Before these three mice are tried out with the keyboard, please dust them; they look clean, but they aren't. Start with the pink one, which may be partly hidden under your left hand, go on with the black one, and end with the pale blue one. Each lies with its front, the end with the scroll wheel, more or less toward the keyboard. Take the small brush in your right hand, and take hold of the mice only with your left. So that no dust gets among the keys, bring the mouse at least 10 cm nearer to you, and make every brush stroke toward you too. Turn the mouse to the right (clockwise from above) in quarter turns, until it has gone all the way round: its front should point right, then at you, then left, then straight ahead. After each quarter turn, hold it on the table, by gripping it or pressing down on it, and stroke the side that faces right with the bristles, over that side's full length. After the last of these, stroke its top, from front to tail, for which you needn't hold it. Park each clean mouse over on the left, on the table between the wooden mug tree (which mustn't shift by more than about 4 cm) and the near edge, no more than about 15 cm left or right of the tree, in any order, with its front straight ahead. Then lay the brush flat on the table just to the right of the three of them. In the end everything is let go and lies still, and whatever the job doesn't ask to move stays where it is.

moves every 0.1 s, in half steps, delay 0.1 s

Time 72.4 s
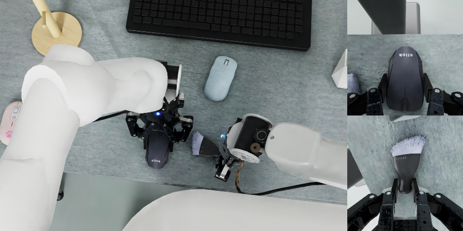C573 R527744302487599506539500592028e590666273 L492743305495590457599500489061e465641302

R500500520 L501440506e474448515
R500500520 L499452508504480500500e459460515
R500498520 L499476506506460497500
R500498520 L492492501506442499471
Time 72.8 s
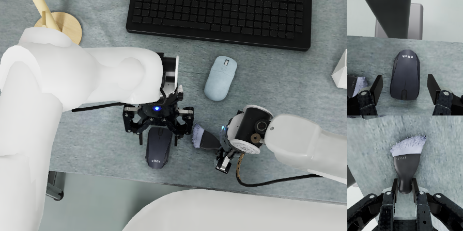C573 R527744307487599506539500592028e588665274 L492735306501591459600500504070e457634305

R500500520e492504501 L490494501508430501471
R500500520e492504501 L488498499506428501481e434490502
R500502516 L488498497506428501500e444488501
R500502516 L484498502509428505500
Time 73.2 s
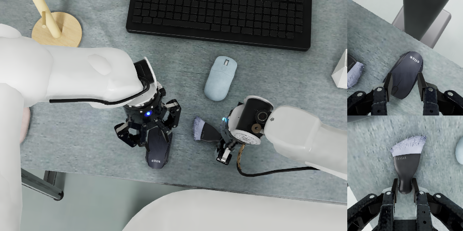C573 R528744311487599506539499592028e587665275 L491734306519594471584500555042e444633305

R500498518 L488498499507426505500
R498498514 L488504497505428505500
R493500511 L488508497503428506500e463506492
R480500504 L487514495503432506500e471516491
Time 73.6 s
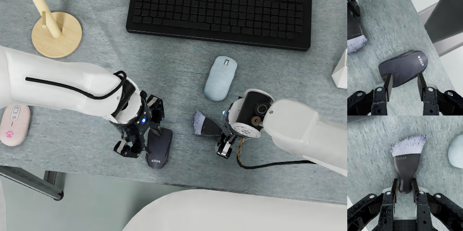C573 R528744314487599506539499592028e585665276 L489735306527596489542499591042e434634304

R470500504 L487520495503438506500
R462500505 L493516493500460504500
R460500505 L497510494498482502500
R468498502 L502504500500492500500
